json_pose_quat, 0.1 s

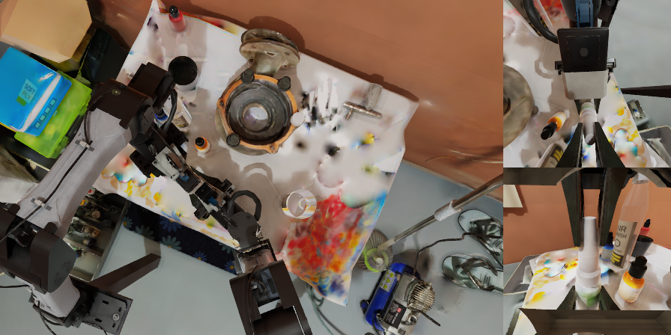R 338 133 44, 39 92 -9, 92 -39 0, 30. L 343 145 117, -23 -44 -87, -91 42 2, 16. Camera 314 -15 972, 9 3 -100, 35 -94 1
{"right": {"position": [0.338, 0.133, 0.044], "rotation": [0.374, -0.616, -0.408, -0.560], "gripper": 0.030}, "left": {"position": [0.343, 0.145, 0.117], "rotation": [0.222, 0.520, -0.814, 0.131], "gripper": 0.016}}

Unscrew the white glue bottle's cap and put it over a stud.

{"right": {"rotation": [0.373, -0.617, -0.408, -0.561], "gripper": 0.025}, "left": {"position": [0.342, 0.145, 0.118], "rotation": [0.218, 0.546, -0.797, 0.137], "gripper": 0.010}}
